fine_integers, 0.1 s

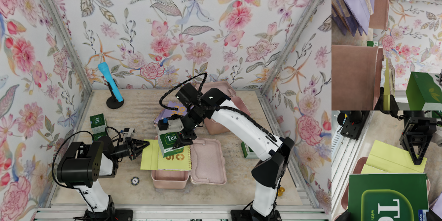R 231 45 266, -18 57 -80, 94 33 2, 67. L 279 153 142, 32 -95 -3, 7 0 100, 5. Camera -128 67 886, 63 0 -78, 0 -100 0
23145,4518,26603,-14917,-21089,-5136,6694,27857,15302,14201,15716,3146,1996,477

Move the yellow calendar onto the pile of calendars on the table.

22904,3439,28936,-15227,-21069,-4799,6338,30522,15046,16974,15646,2966,2472,0
